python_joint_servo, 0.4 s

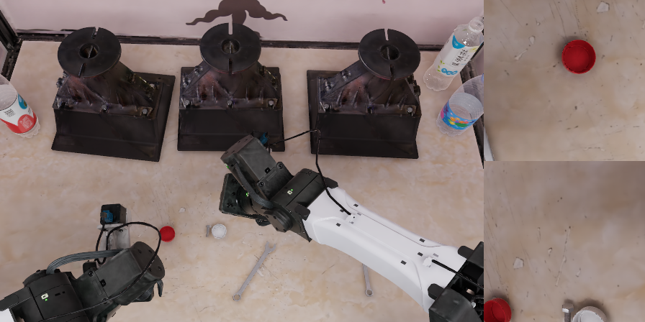R joints 47 98 71 -31 -3 52, 290 8 118, 32 40 -86, -2 -90 -43, 30. L joints -56 54 41 -55 -20 -56, 163 166 132, 50 -10 -86, 4 -99 14, 30. Camera 2 1 873, 43 -1 -90, 1 -100 2
right.servo_j([0.815, 1.716, 1.232, -0.545, -0.047, 0.909])
right.gripper.move(0.030)
left.servo_j([-0.984, 0.941, 0.719, -0.952, -0.350, -0.978])
left.gripper.move(0.030)

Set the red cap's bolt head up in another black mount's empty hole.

right.servo_j([0.955, 2.127, 1.830, -1.240, -0.003, 1.033])
right.gripper.move(0.021)
left.servo_j([-1.022, 1.009, 0.785, -1.266, -0.380, -1.355])
left.gripper.move(0.036)
